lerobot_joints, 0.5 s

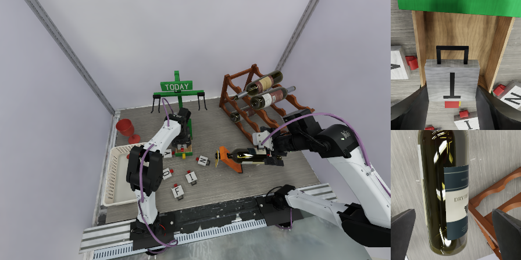R joints 20 61 80 -80 -19 -59, 186 -210 263, 32 47 -82, 95 -18 26, 87. L joints -28 116 95 -57 -6 -23, 361 123 73, 22 0 -98, -5 -100 -1, 49. Camera -27 107 824, 53 -8 -84, -17 -99 -1
{"right_j1.pos": 19.9, "right_j2.pos": 60.8, "right_j3.pos": 80.0, "right_j4.pos": -79.8, "right_j5.pos": -19.0, "right_j6.pos": -58.7, "right_grip.pos": 99, "left_j1.pos": -27.6, "left_j2.pos": 116.5, "left_j3.pos": 94.7, "left_j4.pos": -56.5, "left_j5.pos": -5.9, "left_j6.pos": -23.4, "left_grip.pos": 56}

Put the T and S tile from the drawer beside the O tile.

{"right_j1.pos": 19.9, "right_j2.pos": 60.8, "right_j3.pos": 80.0, "right_j4.pos": -79.8, "right_j5.pos": -19.0, "right_j6.pos": -58.7, "right_grip.pos": 100, "left_j1.pos": -31.3, "left_j2.pos": 98.2, "left_j3.pos": 72.1, "left_j4.pos": -55.7, "left_j5.pos": -11.9, "left_j6.pos": -54.2, "left_grip.pos": 47}
